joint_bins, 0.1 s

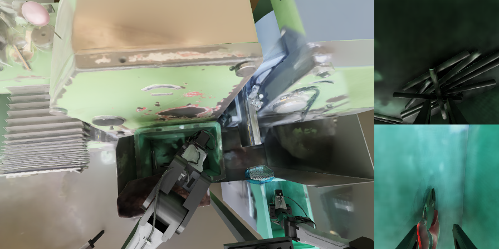R joints -96 194 80 41 -11 -93, 1 -511 -129, 15 -30 -94, -6 -95 30, 45. L joints -38 165 95 -31 0 5, 289 -16 33, -14 13 -98, -70 -71 1, 22. Camera 312 10 859, 18 -7 -98, -9 -99 5

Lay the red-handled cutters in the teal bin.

128 121 120 129 128 128 127 128 128 128 128 128 128 61
